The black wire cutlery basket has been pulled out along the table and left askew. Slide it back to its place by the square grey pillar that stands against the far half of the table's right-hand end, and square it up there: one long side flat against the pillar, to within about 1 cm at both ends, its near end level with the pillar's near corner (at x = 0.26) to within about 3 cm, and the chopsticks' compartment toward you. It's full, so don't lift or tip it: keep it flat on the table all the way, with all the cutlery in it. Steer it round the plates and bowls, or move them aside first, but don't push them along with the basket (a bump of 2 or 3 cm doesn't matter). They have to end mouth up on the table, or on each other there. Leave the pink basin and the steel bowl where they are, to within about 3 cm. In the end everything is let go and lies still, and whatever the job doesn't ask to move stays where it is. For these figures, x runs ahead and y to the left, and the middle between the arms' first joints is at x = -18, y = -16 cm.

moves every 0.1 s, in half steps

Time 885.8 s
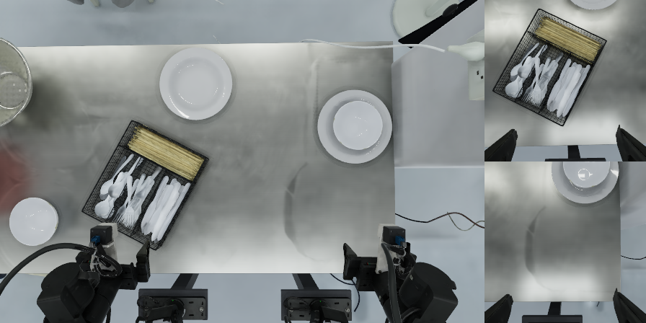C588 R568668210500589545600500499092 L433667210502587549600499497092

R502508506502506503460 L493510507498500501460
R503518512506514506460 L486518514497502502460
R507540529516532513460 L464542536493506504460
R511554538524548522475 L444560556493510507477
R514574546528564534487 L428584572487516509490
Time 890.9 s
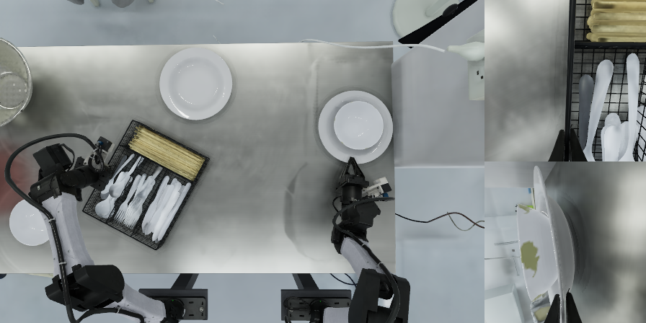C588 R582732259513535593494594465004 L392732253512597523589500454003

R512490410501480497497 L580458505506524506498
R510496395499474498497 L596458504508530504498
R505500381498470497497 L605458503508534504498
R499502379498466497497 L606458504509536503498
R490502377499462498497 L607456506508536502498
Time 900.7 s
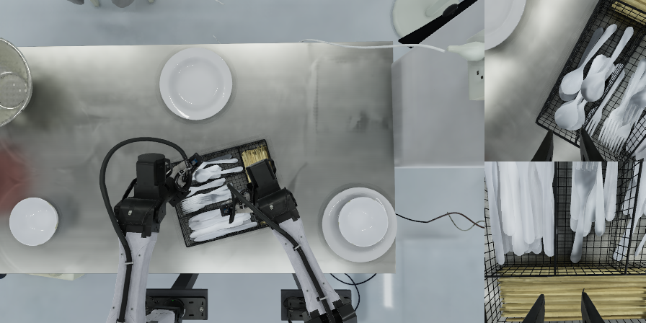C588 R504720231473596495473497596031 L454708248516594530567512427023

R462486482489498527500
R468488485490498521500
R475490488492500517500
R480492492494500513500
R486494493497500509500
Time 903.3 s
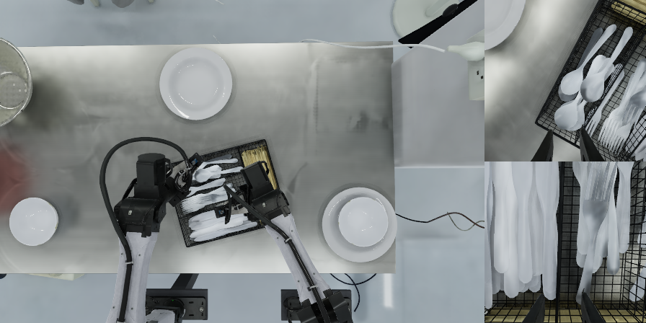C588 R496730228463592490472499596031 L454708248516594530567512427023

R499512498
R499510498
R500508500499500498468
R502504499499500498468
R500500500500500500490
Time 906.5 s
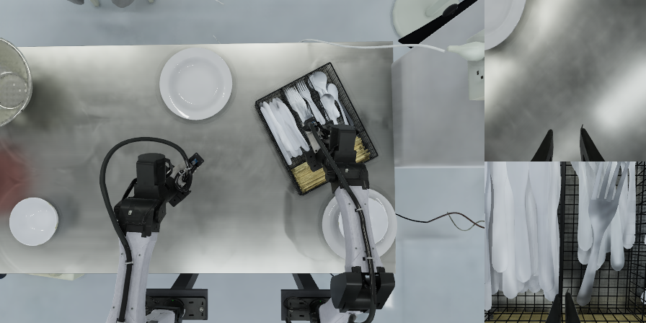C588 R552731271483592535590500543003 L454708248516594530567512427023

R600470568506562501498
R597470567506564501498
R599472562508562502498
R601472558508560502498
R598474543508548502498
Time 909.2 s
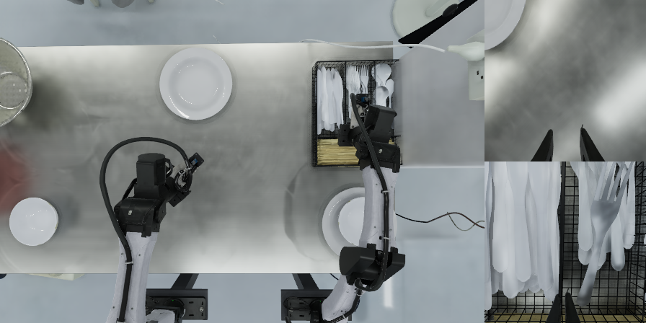C588 R578731285499592540600500501002 L454708248516594530567512427023

R506496498
R506496498
R506496498
R506496498
R504496499
R504496499
R504496499
R504496499
R504496499
R503496501
R503496501
R503496501
R503496501
R503496501500500500522
R502494499500500500522
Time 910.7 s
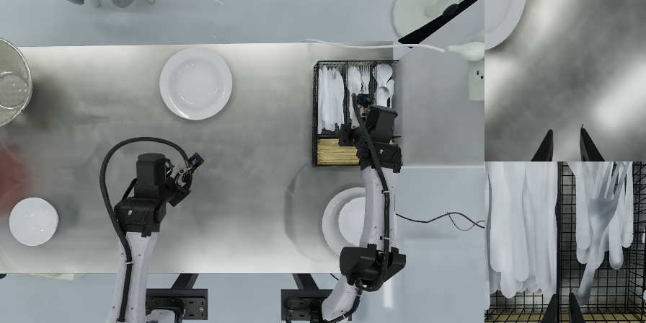C588 R579731284501592539600501497015 L454708248516594530567512427023

R498494501502498499515
R483492507503492498500
R482484502503492498500
R480474499502492499500
R473446496504492499500
R470414494508492497500
R463384495513492498500
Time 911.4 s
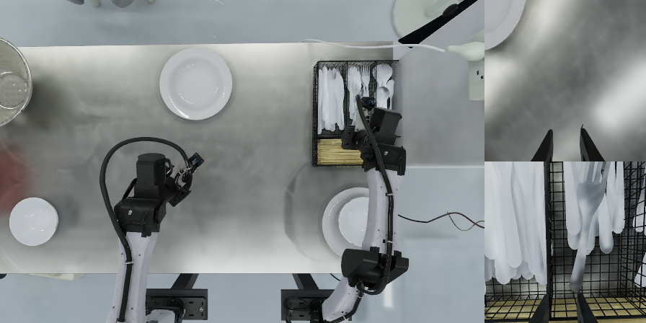C588 R580728281501593536600500495023 L454708248516594530567512427023

R460368493513492498500
R455374494513492498500
R451390494512490499500
R453424498508490502500
R460446500508492502500
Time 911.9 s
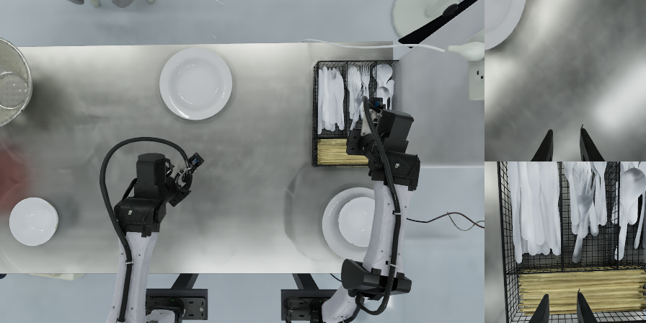C588 R578711277502593537600500495023 L454708248516594530567512427023

R464464504506492501500
R466470503506492501500
R468470509507490500500
R469472511508490502500
R467472512508490502500
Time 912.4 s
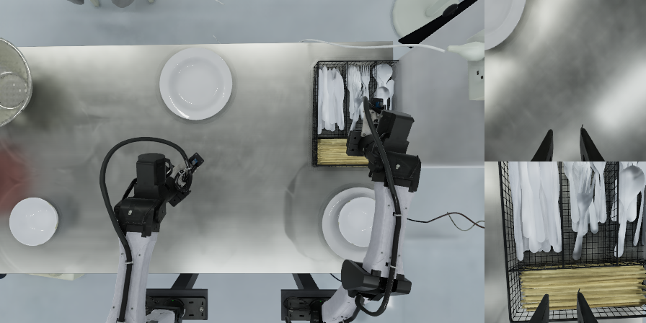C588 R577710276502593537600500495023 L454708248516594530567512427023

R467472512508490502500
R471476510507490500500
R481484503506492501500
R492488503
R498494501
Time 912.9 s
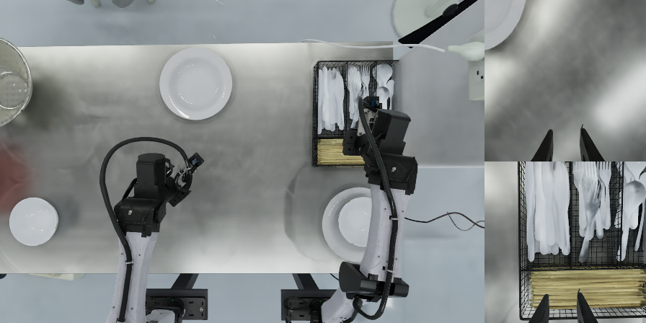C588 R574706277502592540600499498023 L454708248516594530567512427023

R498504501
R498508501
R500508500
R501510497
R501510497
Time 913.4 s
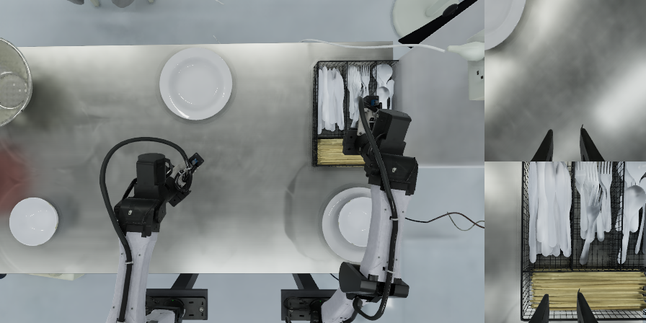C588 R574706278501591541600500499023 L454708248516594530567512427023

R502510496
R502508496
R501508497
R501506497
R501506497
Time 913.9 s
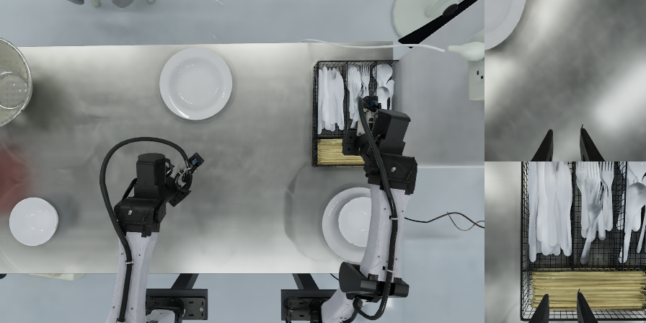C588 R573707277501592540600500499023 L454708248516594530567512427023

hold
hold
hold
hold
hold
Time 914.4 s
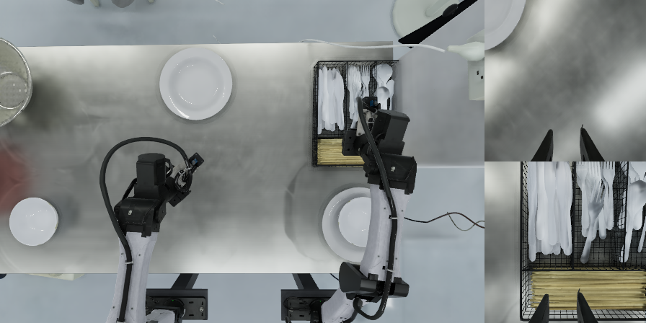C588 R573707277500592540600500499023 L454708248516594530567512427023

hold
hold
hold
hold
hold
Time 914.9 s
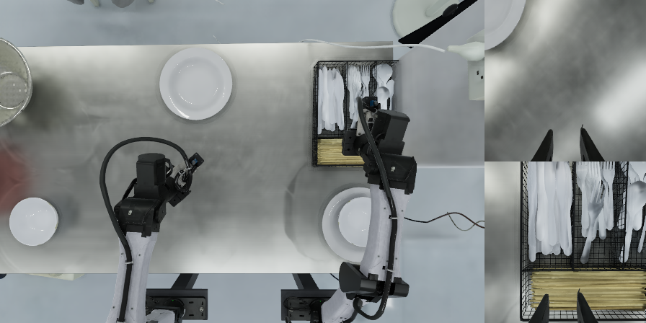C588 R573707277500592540600500499023 L454708248516594530567512427023

hold
hold
hold
hold
hold
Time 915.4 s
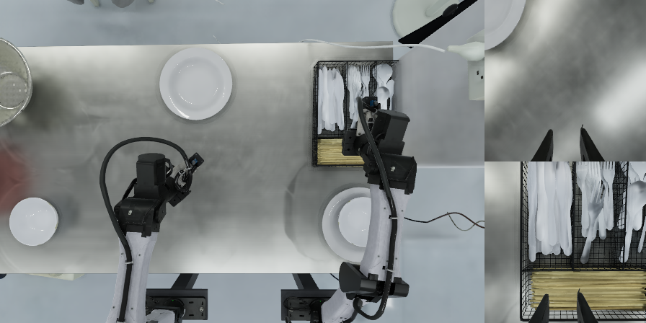C588 R573707277500592540600500499023 L454708248516594530567512427023

done
